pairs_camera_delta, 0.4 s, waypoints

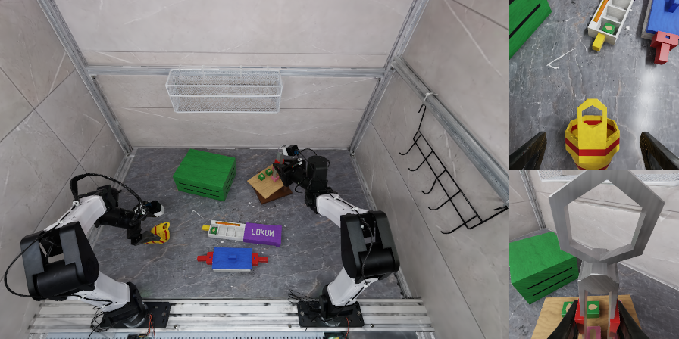R 94 -22 900, -61 -44 66, 78 -47 41, 31. L -352 203 849, 61 37 70, 27 74 -62, 88. Camera 877, 1 -65 -76

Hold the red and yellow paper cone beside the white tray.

R: position x=-7 y=-3 z=-1 rotation rx=-0.3 ry=+0.3 rz=-1.6 grip=-2 | L: position x=+0 y=-1 z=+0 rotation rx=-0.2 ry=-0.1 rz=-0.1 grip=+1
